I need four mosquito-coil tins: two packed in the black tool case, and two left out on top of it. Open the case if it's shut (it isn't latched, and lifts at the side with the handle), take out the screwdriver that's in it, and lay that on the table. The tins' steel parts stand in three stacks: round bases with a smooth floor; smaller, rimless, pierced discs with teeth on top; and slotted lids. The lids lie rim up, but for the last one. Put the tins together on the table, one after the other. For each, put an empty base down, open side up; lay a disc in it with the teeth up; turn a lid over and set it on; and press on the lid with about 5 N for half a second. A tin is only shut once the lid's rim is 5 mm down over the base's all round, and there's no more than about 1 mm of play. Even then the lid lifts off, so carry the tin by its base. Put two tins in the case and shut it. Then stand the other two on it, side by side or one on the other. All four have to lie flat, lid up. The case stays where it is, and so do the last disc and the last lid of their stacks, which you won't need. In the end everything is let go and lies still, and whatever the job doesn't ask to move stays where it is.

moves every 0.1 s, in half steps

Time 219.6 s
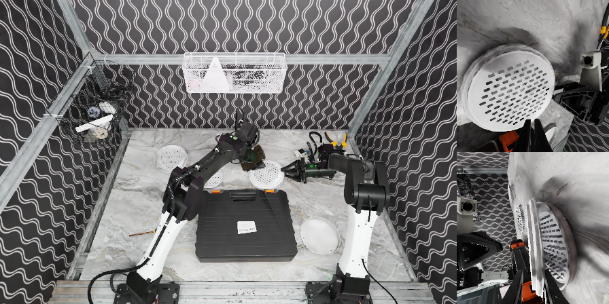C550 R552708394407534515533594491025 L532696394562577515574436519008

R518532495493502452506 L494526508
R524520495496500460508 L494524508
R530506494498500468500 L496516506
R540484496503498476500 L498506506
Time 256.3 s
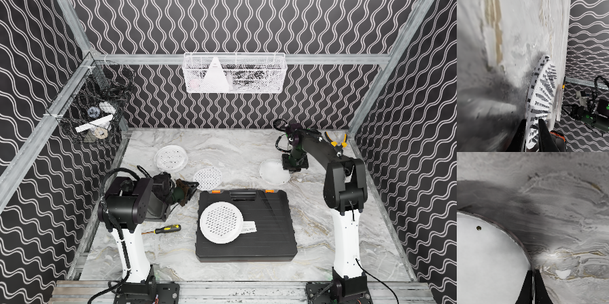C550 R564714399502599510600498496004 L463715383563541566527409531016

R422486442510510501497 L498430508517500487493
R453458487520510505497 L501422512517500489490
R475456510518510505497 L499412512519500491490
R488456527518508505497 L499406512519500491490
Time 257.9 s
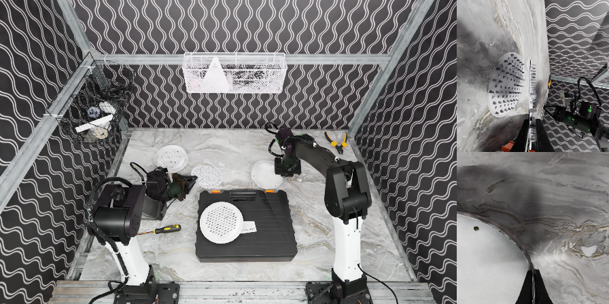C550 R555711392502599515600499491004 L463702383566531569519405525011

R498504498 L500486506508500500500
R498504498 L500490506
R498504498 L500494504
R498504498
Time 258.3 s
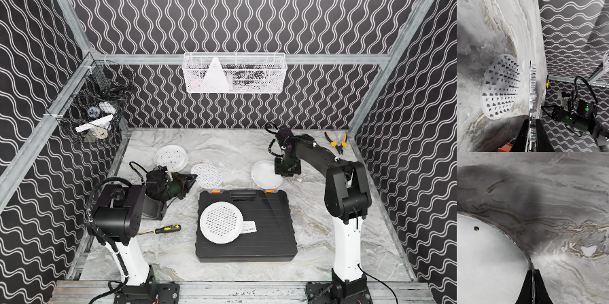C550 R555711392502599515600499491004 L463700383566529570519404522011

R498504498
R498504498
R498504498
R498504498
R500506498
R500504498
R500504498
R500504498
R500504498
R502504498
R502518500
R502534502
R504540502
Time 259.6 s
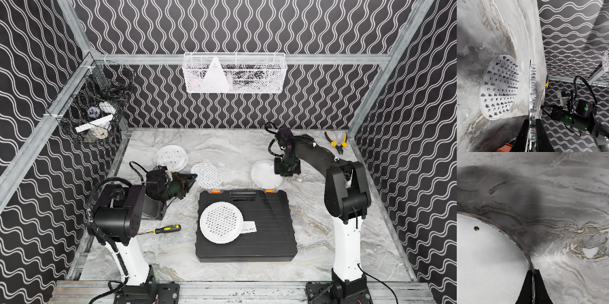C550 R554711392502599516600500491004 L463700384566528570519404521011

R504544500
R506536496
R506526498
R506518496500500498517 L506470500498502500500
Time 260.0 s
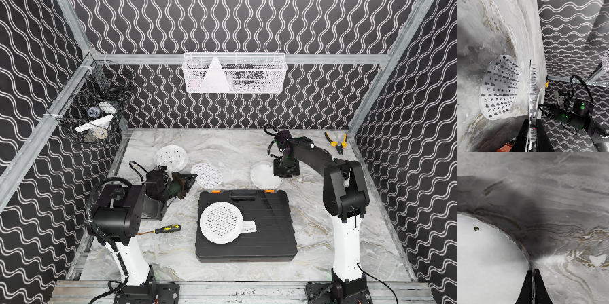C550 R554715393502599516600500491005 L463700384566528570519404521011

R506516496498500498517 L512438501498504502500
R506516494498500498513 L540406504496514504500
R506516494 L566390506496522504500
R506496492 L615432507489538511500
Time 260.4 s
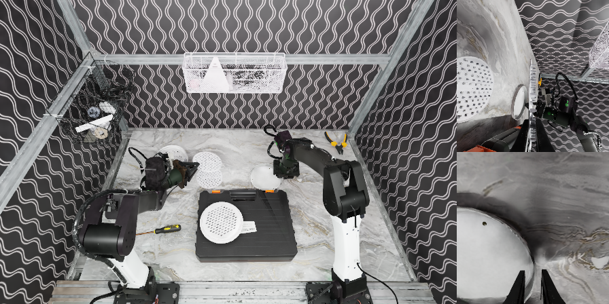C550 R554715393501599516600500491020 L466685387568526569519403517011

R506474494 L650486501479552515500
R504436494502494498500 L668528498475558520500
R502400494506486498500 L668550498473560524500
R497356484526456492506 L656552495475558524500
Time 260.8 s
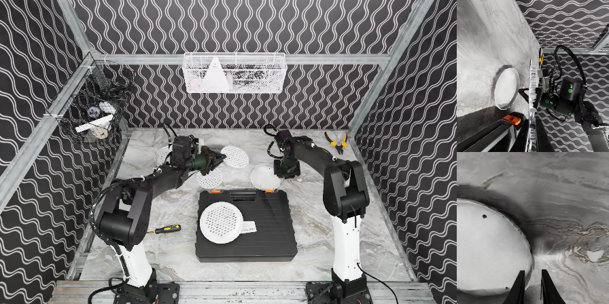C550 R554712391502599514600499495021 L495679392583534543531406514011

R494320472541430490506 L648538493481556523500
R490314461555408485508 L632532490485554523500
R488332465565398482505 L619536487487550521500
R488378471567396478508 L589562481485540519500
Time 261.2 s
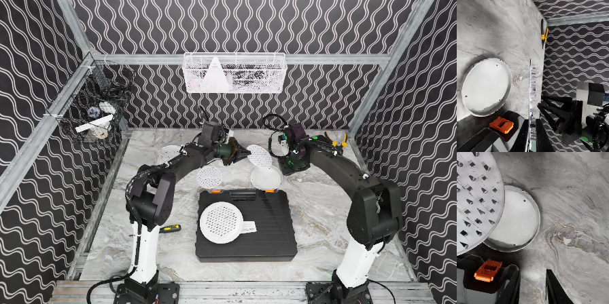C550 R553687383495593537593491536031 L518679397589541521541409505011

R486408475569396476505 L563588474485532517500
R481424479573396476508 L528584470485520515500
R473424482579394479505 L511560475489514511500
R467420484587396483508 L503528480492508506500
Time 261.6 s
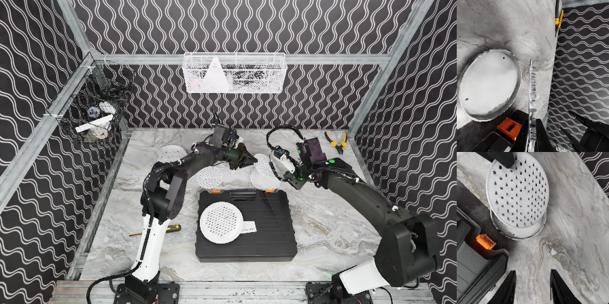C550 R552682375481581555563467571040 L524689395587548510547412507011

R467418486591396487505 L505508486498508502500
R469418486597400488508 L505506488498506500500
R467416482602402490505 L505508488498506500500
R462416474608406494508 L503510488
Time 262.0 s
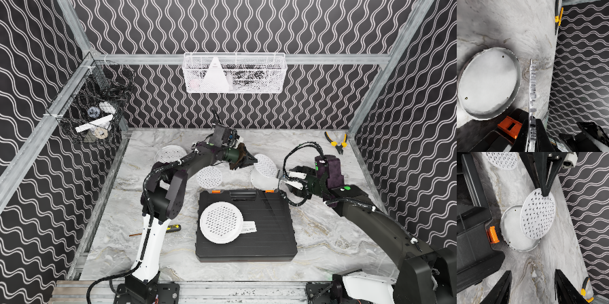C550 R551680370459564565529441576049 L524689394588547509547412506011

R460412466612406495506 L504510492
R462414464610416499508 L502508494
R464416462608422504505 L502508496
R466422462601434506506 L502506496
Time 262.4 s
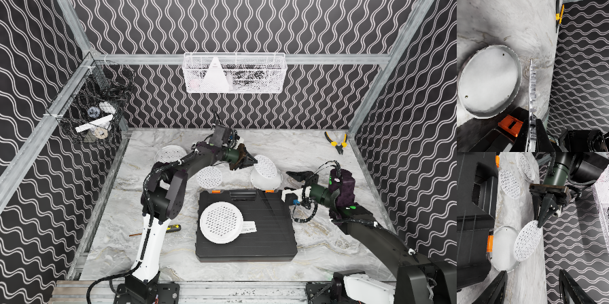C550 R547676364430533564501412547059 L524689393588548508547412506011

R472426462593444509500 L502506498
R476434465583454509500 L502504498
R482440465575460510500
R488444475556472507500
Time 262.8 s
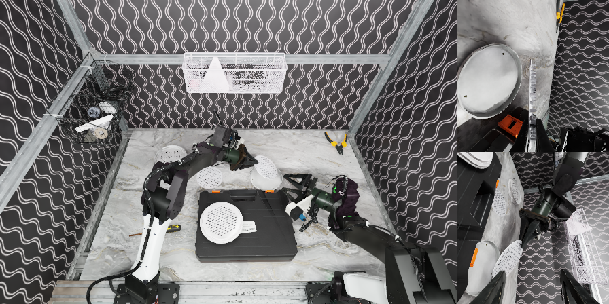C550 R543673360416511554499402518062 L524689393588548508547412506011

R495448482542482503500
R497452488530492502500
R502466492520496503500
R504476496512498501500
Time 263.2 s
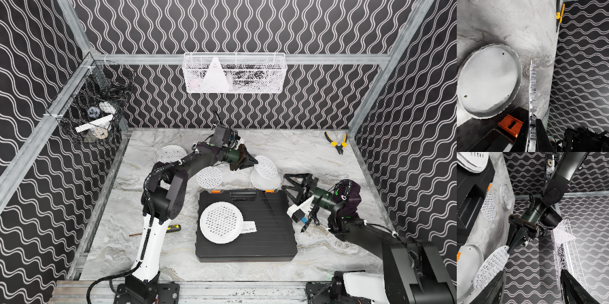C550 R542669358413503550499400505062 L524689393588548508547412506011

R504482496508498502500
R504488498
R504490498
R502492500
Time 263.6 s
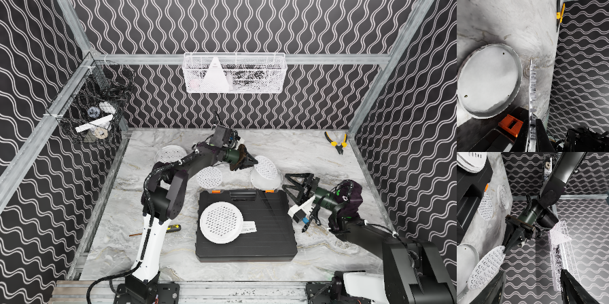C550 R543667358413501549500400502062 L524690393588548508547412506011

R502494500
hold
hold
hold
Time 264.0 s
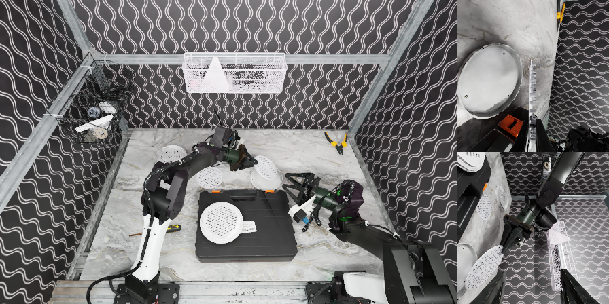C550 R543667358413501549500400501062 L524690393588548508547412506011

hold
L512526505
L527552508
L533568508
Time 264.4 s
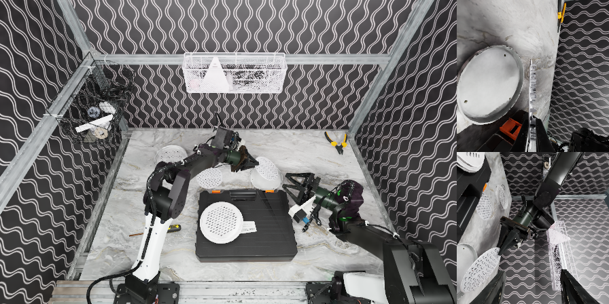C550 R543667358413501549500400502062 L525692393588547508547412505011

L533570508
L521548511
L509528514506496500500
L501518516506496508514
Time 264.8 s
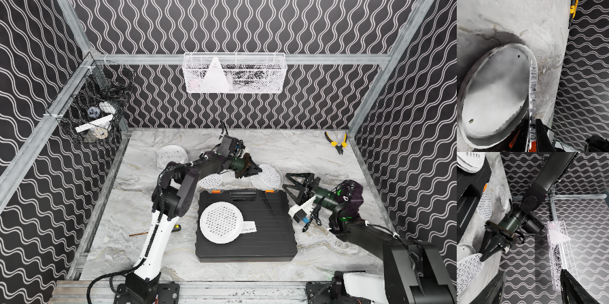C550 R543667358413501549500400502062 L530703393588548505547412507012

L499520514505496516507
L495530512502496528510
L492534508500498538500
L484532505501500544506
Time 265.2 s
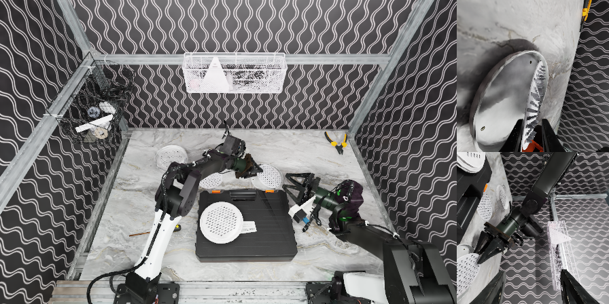C550 R543667358413501549500400502062 L530707394583555506554416508024

L474534500499500548500
L462526494498500540500
L451518493498500530500
L447506491497500522500
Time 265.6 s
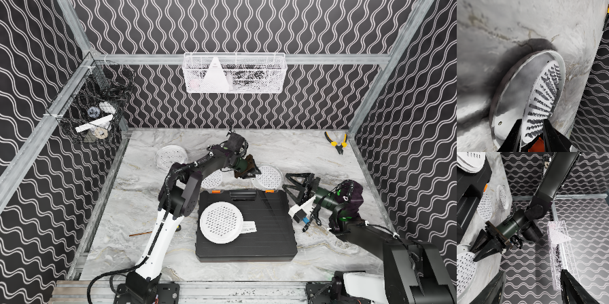C550 R543667358413501549500400503062 L528710394574568505567426508026

L450490495499500518500
L444460499503498514500
L436432502505496510500
L403422514519488513500
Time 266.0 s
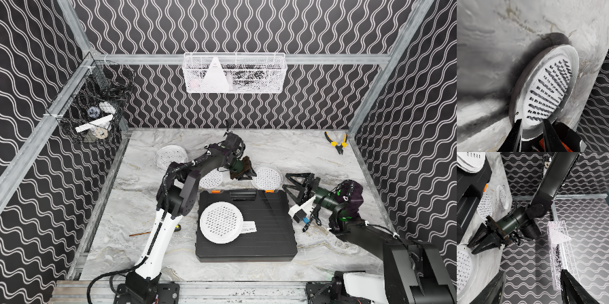C550 R543667358413501549500400503062 L522711392569572503572431510026

L371420522531482516500
L338434534542476526500
L321444553552472531500
L313454561554470539500
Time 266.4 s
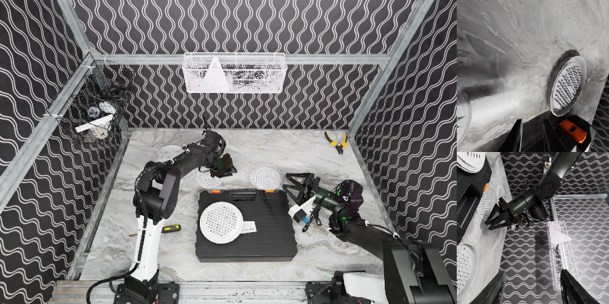C550 R543667358413501549500400502062 L502707393562577517577437511026

L309460561551470545500
L309460561545472551500
L307458560539474554500
L303458554529476556500
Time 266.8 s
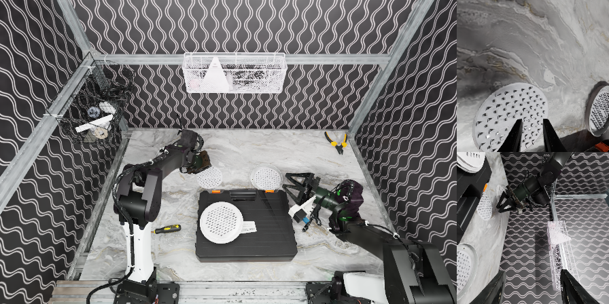C550 R543667358413501549500400502062 L470706401538583540587453514026

L300460546522476559500
L298462540512478559500
L298458536503478558500
L300454538497480556500
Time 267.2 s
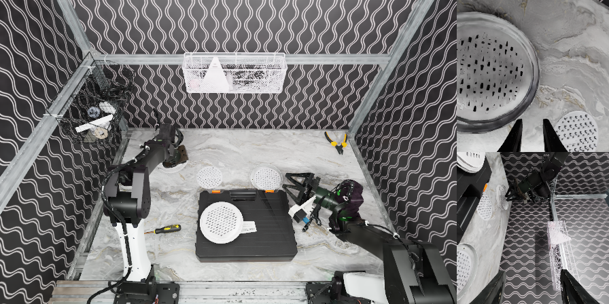C550 R543667358413501549500400502062 L445704408515587548593471522026

L300472532487480553500
L326496512477482545505
L354508497472486538505
L409506483475492525500
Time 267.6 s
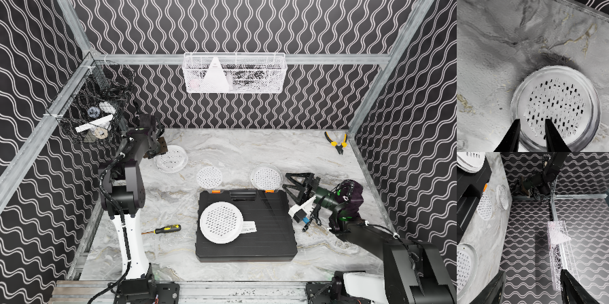C550 R543667358413501549500400502062 L417701416492589545594492533030

L449496481483498519500
L475490479489500513500
L481488485493500510500
L483486491495498510500
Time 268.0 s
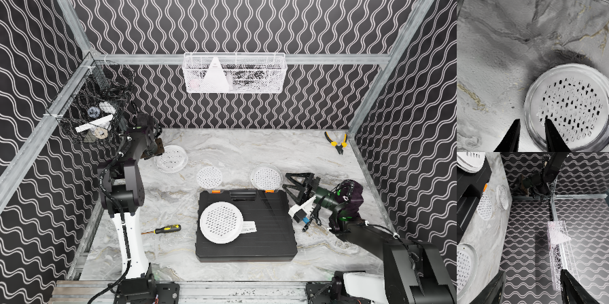C550 R543667358413501549500400502062 L414702414489591541594496533030

L484484493497498510500
L486486495498498508500
L490492497
L494494496
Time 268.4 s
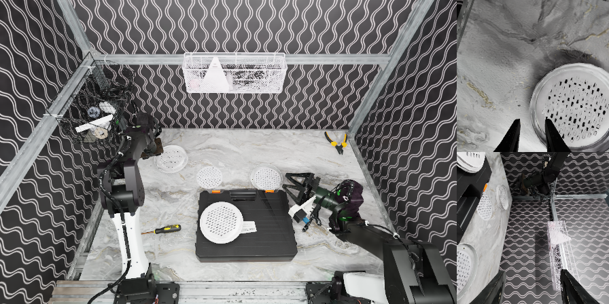C550 R543667358413501549500400502062 L412701413486591539594500534030

L496494500
L498492502
L500492502
L500494502
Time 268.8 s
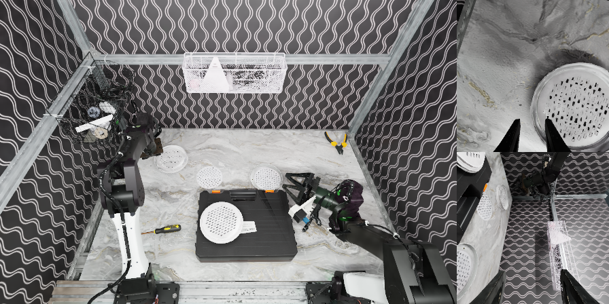C550 R543667358413501549500400502062 L412701413485591539594501534030

L500494502
L500494502
L500496502
L500496502
L500496502
L500496502
L500496502
L500496502
L500496502
L500496502
L500496502
L500496502
L498522504
L496550506
L496566504
L496578496
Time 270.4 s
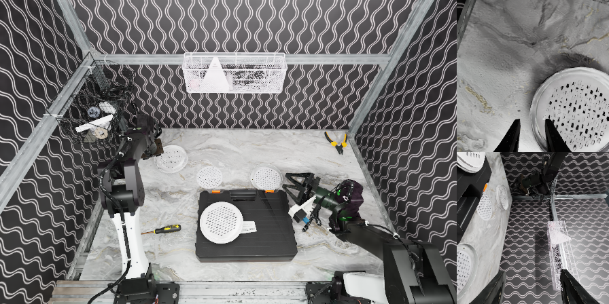C550 R543667358413501549500400502062 L412704414485590542594500534030

L498576496494500498494
L498574496494500498494
L500568494492500498500
L501564490490500497500
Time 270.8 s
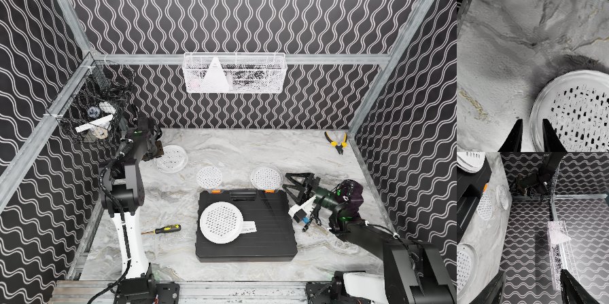C550 R543667358413501549500400502062 L411707416484589543594500534025

L501558488490500497500
L501554486490500497500
L501554486490502497500
L503554484488502497500
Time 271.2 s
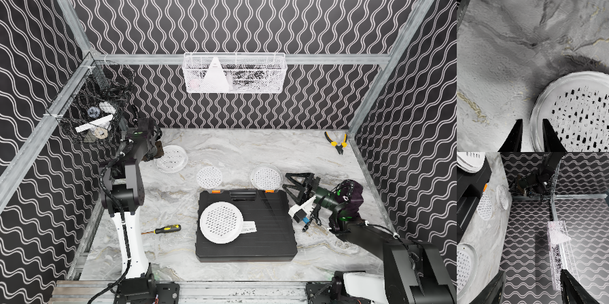C550 R543667358413501549500400502062 L411708416485589543594499534025

L503548484488502499500
L503532490492502498500
L502512494
hold
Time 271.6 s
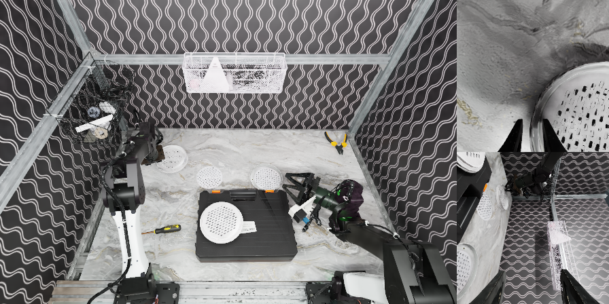C550 R543667358413501549500400502062 L411713414486591540594500534025

hold
R477500513 L502500498500500500476
R454500527 L502500498498500500476
R436500538 L500502496498500500491
